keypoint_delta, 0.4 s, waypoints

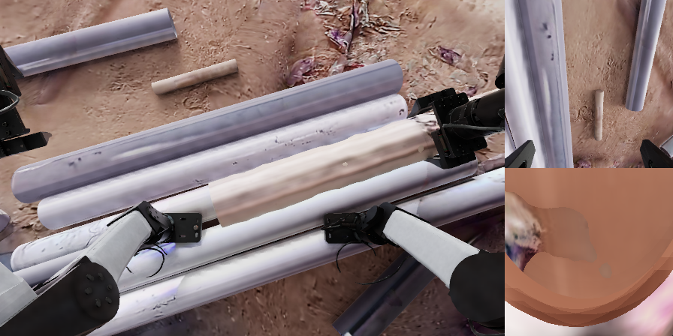R 345 487 148, -7 100 5, 29 7 -96, 91. L -358 359 161, -19 93 32, -27 -36 89, 95. Camera 707, -1 99 17, 100 1 0

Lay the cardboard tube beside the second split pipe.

R395493606512494500502503533 L500500500500500500500500500
